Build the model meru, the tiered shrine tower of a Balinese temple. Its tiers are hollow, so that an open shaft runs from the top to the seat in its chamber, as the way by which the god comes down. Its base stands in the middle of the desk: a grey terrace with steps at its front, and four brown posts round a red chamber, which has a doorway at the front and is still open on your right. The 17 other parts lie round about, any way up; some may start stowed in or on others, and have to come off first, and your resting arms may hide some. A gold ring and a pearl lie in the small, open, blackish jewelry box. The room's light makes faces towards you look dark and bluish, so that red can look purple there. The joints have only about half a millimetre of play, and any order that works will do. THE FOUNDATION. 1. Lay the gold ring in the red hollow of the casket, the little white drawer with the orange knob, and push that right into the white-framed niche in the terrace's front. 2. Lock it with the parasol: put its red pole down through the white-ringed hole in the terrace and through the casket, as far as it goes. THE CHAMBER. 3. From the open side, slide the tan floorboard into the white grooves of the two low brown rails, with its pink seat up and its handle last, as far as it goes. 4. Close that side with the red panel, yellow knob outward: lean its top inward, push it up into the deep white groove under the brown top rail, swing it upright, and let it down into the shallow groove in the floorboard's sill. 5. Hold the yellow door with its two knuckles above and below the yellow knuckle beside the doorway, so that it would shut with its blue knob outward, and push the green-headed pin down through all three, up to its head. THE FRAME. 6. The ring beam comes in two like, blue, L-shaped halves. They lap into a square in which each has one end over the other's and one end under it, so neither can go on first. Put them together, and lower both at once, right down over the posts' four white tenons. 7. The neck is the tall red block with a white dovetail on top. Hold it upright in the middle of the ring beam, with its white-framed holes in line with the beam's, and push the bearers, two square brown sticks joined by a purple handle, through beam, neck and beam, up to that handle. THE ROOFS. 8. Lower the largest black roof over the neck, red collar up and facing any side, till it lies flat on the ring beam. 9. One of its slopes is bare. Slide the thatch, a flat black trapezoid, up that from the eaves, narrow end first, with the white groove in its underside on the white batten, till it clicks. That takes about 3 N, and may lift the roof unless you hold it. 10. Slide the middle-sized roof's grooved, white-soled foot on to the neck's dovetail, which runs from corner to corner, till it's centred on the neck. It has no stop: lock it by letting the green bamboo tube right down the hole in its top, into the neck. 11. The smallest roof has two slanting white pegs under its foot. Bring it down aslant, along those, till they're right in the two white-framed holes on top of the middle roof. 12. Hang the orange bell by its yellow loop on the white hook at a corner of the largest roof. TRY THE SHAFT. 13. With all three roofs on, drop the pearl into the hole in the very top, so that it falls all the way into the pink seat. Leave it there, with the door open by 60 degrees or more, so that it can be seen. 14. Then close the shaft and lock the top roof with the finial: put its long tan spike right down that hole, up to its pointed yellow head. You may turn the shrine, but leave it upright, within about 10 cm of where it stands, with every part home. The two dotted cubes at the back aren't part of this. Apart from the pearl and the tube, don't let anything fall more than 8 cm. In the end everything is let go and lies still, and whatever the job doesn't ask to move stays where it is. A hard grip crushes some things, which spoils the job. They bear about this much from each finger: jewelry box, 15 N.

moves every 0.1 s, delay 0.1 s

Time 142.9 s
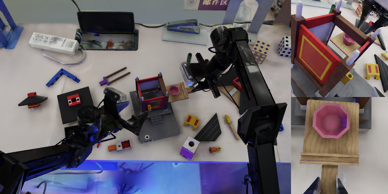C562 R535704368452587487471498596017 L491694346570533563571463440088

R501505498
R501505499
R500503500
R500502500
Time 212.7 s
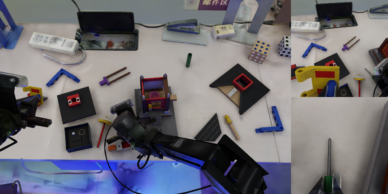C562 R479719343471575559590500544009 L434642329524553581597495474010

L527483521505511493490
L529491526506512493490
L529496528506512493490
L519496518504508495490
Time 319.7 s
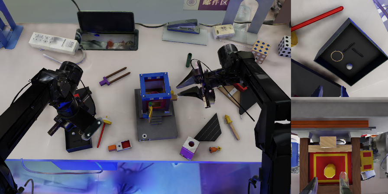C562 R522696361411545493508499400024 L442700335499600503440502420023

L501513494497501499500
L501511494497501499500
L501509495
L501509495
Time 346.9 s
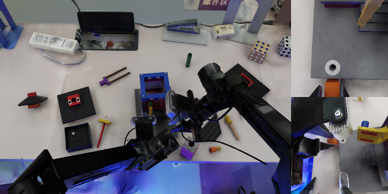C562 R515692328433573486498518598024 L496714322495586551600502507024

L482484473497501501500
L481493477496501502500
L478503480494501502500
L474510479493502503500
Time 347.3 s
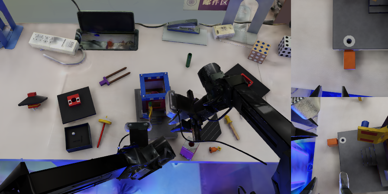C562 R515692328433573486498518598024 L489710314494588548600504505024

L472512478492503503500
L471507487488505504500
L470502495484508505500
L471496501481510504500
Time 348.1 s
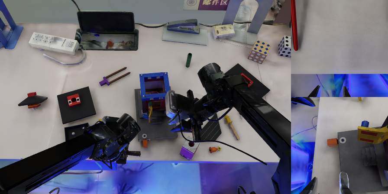C562 R515692328433573486498518598024 L468707314493599515599509487030

L484485520485511494500
L488487518488509494500
L492491520491506495500
L494495520493505496500
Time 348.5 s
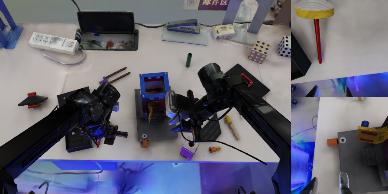C562 R515692328433573486498518598024 L462702324499600501597501477031

L496497519495503496500
L497497515496503497500
L499497512496502497500
L500499505497501497500
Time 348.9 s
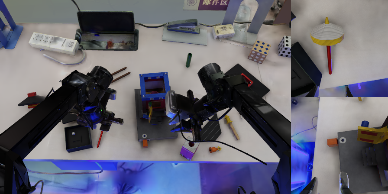C562 R515692328433573486498518598024 L460701332502600498597498474031

L500502502498501497500
L501504503498501497500
L500505505498501497500
L500504506
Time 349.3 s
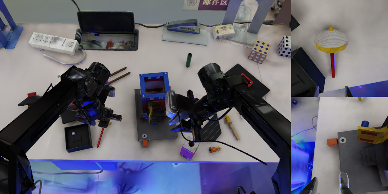C562 R515692328433573486498518598024 L459702334503600496596496473031

L501504505
L502504505
L502503505499500497500
L502501503499500497500
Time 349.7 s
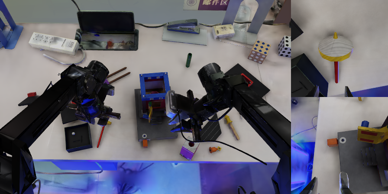C562 R515692328433573486498518598024 L458704336503600495596496473031

L503500500
L504500499
L504500499
L504500499
L503500499
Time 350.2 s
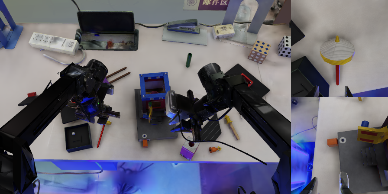C562 R515692328433573486498518598024 L459704336504600495596495473031

L502500499
hold
hold
hold
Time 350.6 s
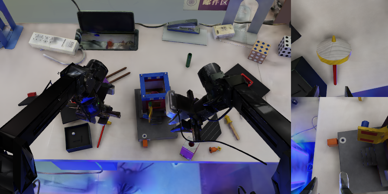C562 R515692328433573486498518598024 L459704336505600494596493473031

hold
L501511499
L502520499
L503516500
L503514501
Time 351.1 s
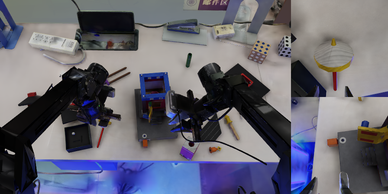C562 R515692328433573486498518598024 L459709336505600494596493473031

L503514500
L502514499
L502511500
L502509500
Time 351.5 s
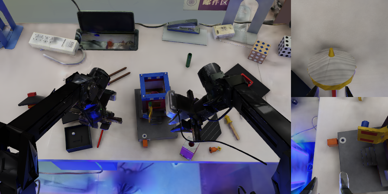C562 R515692328433573486498518598024 L460714336505600494596493472031

L502509499
L502508499
L501508500
L501508500
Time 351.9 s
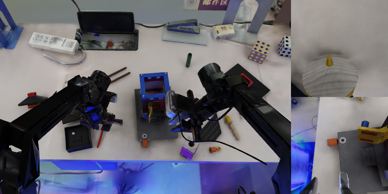C562 R515692328433573486498518598024 L460717336505600495596493472031

L501507499
L501504499
L501501500
L501500500500500500469
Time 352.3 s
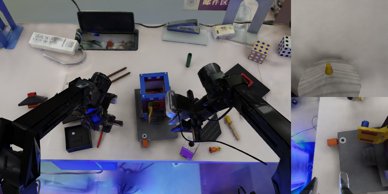C562 R515692328433573486498518598024 L460718336505600495596493472031

L501500500500500500469
L501500500500500500483
L501500500500500500495
L500500500500500500495
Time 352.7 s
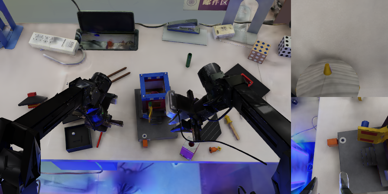C562 R515692328433573486498518598024 L460718335505600495596493472006

L500500500500500500495
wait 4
R504492502497502500500
R508485504493505501500
R507489505488508502500
R504499503483510502500
R502504503481511502500
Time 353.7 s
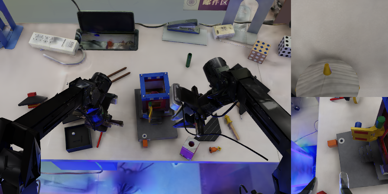C562 R517688330431570483505529596024 L460718335505600495596493472006

R501504504481512502500
R501504506482512502500
R501505506482512502500
R501505506482512502500 L500489501
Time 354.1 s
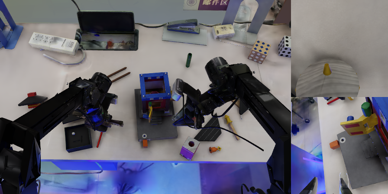C562 R518690332426564479518549585024 L460718335505600495596493472006

R501505506481511502500 L501477502
R500504505483510502500 L501466501
R501503504485508502500 L500460499
R501502504487508502500 L500458498
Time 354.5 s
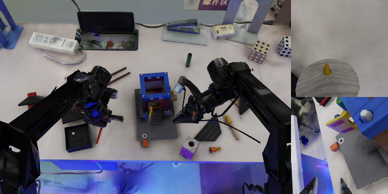C562 R518692334422558476526565571024 L461708337506600495596493472006

R501502503491505501500 L499474497
R500502503491505501500 L500474497501501501495
R500503504490506501500 L502468499503501500495
R501504504488507502500 L504459502506502500495
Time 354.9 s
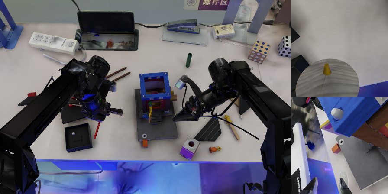C562 R518693335420554475530573561024 L462697337506600496596493471006

R501502503491505501500 L501471500504501501495
R501502504490505501500 L504474502506502501495
R501503505488507502500 L509470505510503501495
R502504505487507502500 L510468508512503500495
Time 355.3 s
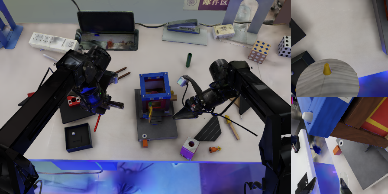C562 R519694337417550475533580550024 L464686339506600505595496468006

R502504505488507502500 L514472508515504499495
R502503504488506501500 L517477510518505499495
R501502503492504501500 L522478513521505498495
R501501501495502501500 L524479513522505497495
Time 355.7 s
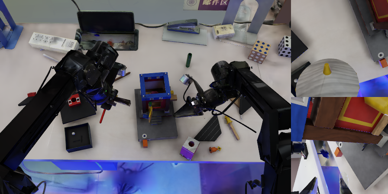C562 R519695339415546475535586537024 L472678342509597524592501461006

L523481512522503496495
L523480511523503495495
L524478509523503494495
L524477508523502493495
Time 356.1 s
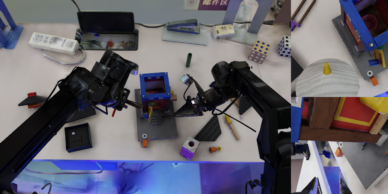C562 R519695339414545474535587536024 L481673344516587547590507457006

L523477505523502492495
L522477503523501491495
L522477501523501490495
L522478500523500489495
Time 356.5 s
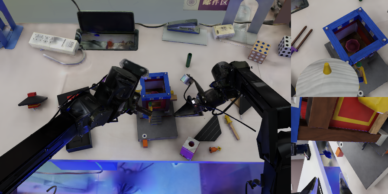C562 R519695339414545474535587535024 L489668343526571566589510455006

L520482497522500487495
L518485495522500486495
L516497492521499485495
L514506490520499484495
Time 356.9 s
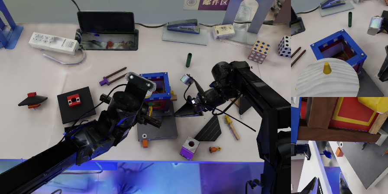C562 R519695339414545474535587535024 L497668339535549579589508455006

L507515491516499487495
L502516494512498489495
L499519495510498490495
L499511497507499493495
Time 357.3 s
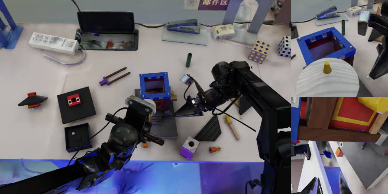C562 R519695339414545474535587535024 L498680335540535585590504456006

L499512497506499494495
L498514498506499494495
L496521496505499496495
L497513498505499496495
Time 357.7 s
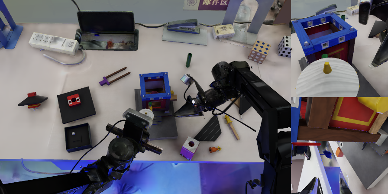C562 R519695339414545474535587535024 L497689332541531586590502456006

L499503500504499496495
L499502501503499497495
L499504501503499497495
L498505500502499498495
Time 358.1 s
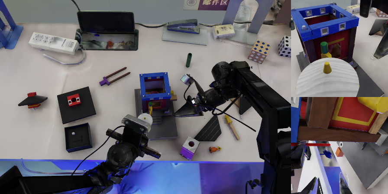C562 R519695339414545474535587535024 L497694332542528586590501456006

L499502501502499498495
L499501501502499498495
L498503501502499498495
L498502501502499498495
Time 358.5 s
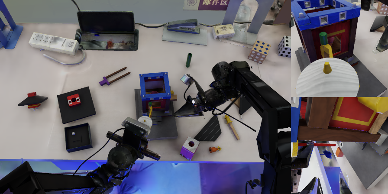C562 R519695339414545474535587535024 L497697332542528586590501456006

L499501501502499498495
L500498501502499498495
L499496501502499498495
L499494501502499498495
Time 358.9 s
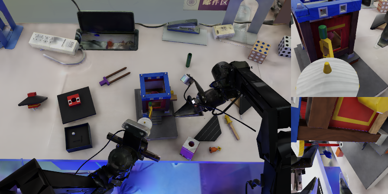C562 R519695339414545474535587535024 L497698332542528586590501456006

L499495501
L498495501
L499495501
L499496501
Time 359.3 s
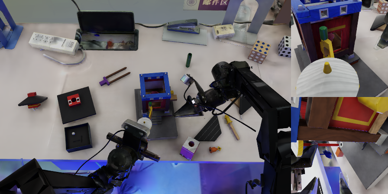C562 R519695339414545474535587535024 L497698332542527587590501457006

L499497501
L500498500
hold
hold
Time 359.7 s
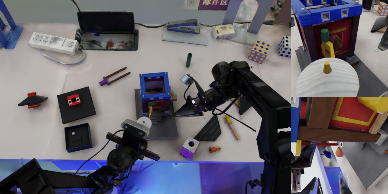C562 R519695339414545474535587535024 L496697332541526587590500457006

L500502500
L500505499
L500507499
L500506499
L500502500
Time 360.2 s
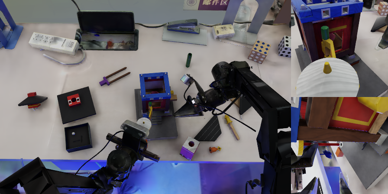C562 R519695339414545474535587535024 L496698332541526587590500457006

hold
L500502500
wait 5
L500502500
L500504500
L500505500
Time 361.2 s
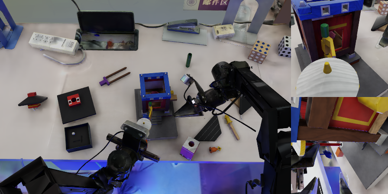C562 R519695339414545474535587535024 L496700332541526587590500457006

L499504501
L499504500
L500505499
L500504499
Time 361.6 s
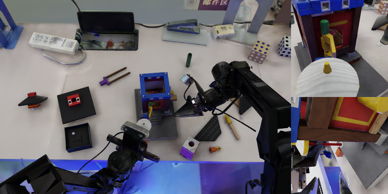C562 R519695339414545474535587535024 L496701332541525587590500457006

L500502499
L501502499
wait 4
L500503500
L500505500
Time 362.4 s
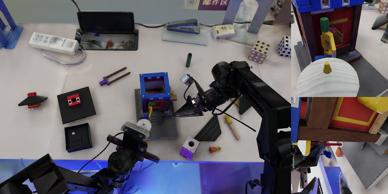C562 R519695339414545474535587535024 L496702332541525587590500457006

L500507500
L500507500
L500506500
L500506500
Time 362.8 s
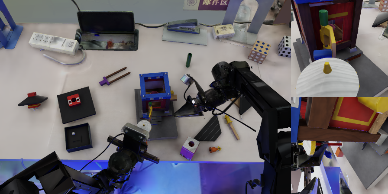C562 R519695339414545474535587535024 L496704332541526587590500457006

L500504500
L500502500
L500502500
L500502500
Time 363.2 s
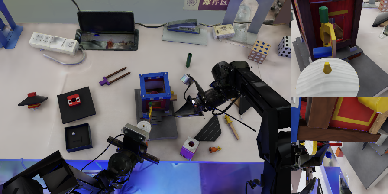C562 R519695339414545474535587535024 L496704332541525588590500457006

L500502500
L500502500
L500502500
L500502500
hold
L500502500
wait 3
L500502499499501501514
L500502499499501501510
L500501500500501501506
L500495501
L500494501
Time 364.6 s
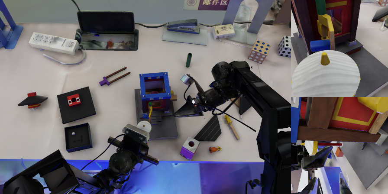C562 R519695339414545474535587535024 L496706332542528586590501456016

L500495501
L500496500
L500497500
L501498500
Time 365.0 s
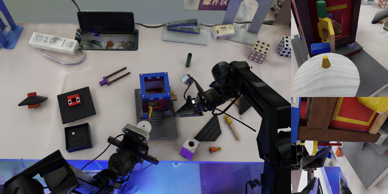C562 R519695339414545474535587535024 L496706332542527587590501456016

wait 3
R508487502 L496496491
R515475504501500499500 L491494481
R516477503 L492496482
R508476493501498494500 L485496483499499500500
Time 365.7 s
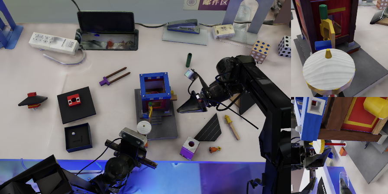C562 R523689341414544476535587535024 L495703327543526587589501455016

R501471485503497490500 L478495480498498501500
R498464482505497489500 L473496478497497502500
R499477488503499492500 L482501485497498502500
R498484486502500491500 L477504494496497503500
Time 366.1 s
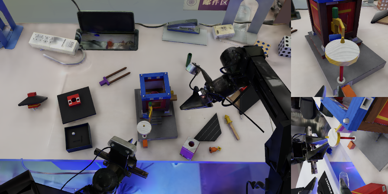C562 R523677336419553475541582540024 L486700320541527587590501457016

R495484481502501488500 L468504497495496505500
R492478478504501486500 L463504497495495506500
R494486480502503486500 L467499504494495507500
R496496483499504486500 L470493512493496507500
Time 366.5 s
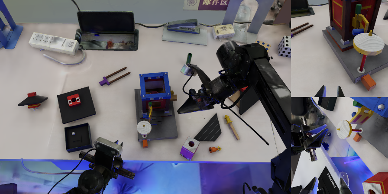C562 R520670328427565478553574542024 L474698320534532589593503464016

R497500484498505485500 L471490515492496507500
R498500489499504489500 L481498508493498506500
R499501490499505490507 L481496504493499505500
R500503489499506489507 L476489504493498504500
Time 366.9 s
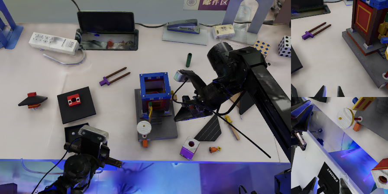C562 R518669323436574479564567537026 L465693324528539588594506468016

R498503486499506487500 L471482506493497503500
R499502491500505490500 L480492502493498503500
R501503493500506490505 L481493496493499503500
R502504492500507489500 L476488493493498503500
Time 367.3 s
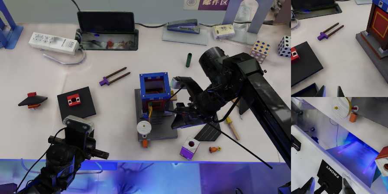C562 R517670318444581480574559531032 L456686326523544587596506472016

R501504489500508487500 L471482494494497502500
R501504493500506491500 L480492494494499502500
R502504495501507491500 L482494489493499501500
R502505494502508489500 L478489485493498501500
